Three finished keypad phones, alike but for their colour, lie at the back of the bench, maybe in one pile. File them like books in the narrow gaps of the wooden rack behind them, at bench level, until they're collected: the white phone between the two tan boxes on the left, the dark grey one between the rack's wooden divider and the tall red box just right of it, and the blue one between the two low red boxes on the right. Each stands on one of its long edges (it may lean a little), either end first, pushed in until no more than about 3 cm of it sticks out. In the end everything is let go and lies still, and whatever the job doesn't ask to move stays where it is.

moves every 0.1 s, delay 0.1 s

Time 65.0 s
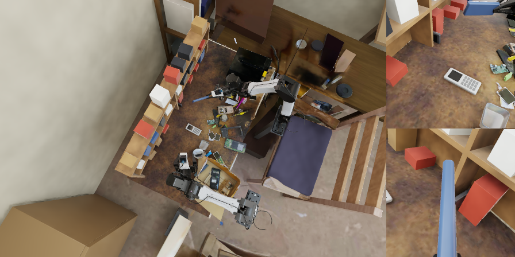C576 R524799378407532480471474592012 L493776285497542591599491508073

R510502555491528499490 L488523469491487476500
R506497542494521501490 L493525477492491481500
R507503539494521500490 L493527477492491480500
R508508539493521499490 L492528476491491478500
R507508535494519499490 L492528479492492481500
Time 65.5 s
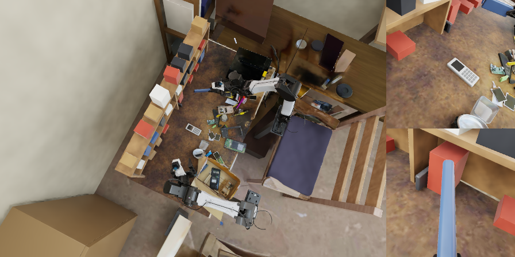C576 R527803391407537501495485599012 L489775277492547588593471523073

R508511541493521498490 L491525477493492483500
R508515545491523497490 L492523477493493483500
R506515538492519497490 L493521482494495487500
R506514543492521497490 L496516487496498493500
R505510544493522497490 L501514493497501497500
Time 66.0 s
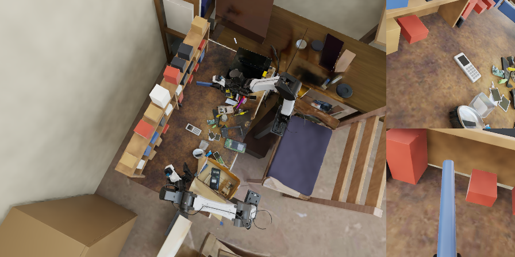C576 R531807402411542517516493598012 L484774271490551585584459535073

R502505540495519499490 L502513496497502499500
R503505539495518499490 L502513496497502499500
R504507535495517499490 L501513496497502499500
R504508533495516499490 L502513496497502500500
R502506527497513500490 L502513496497503500500
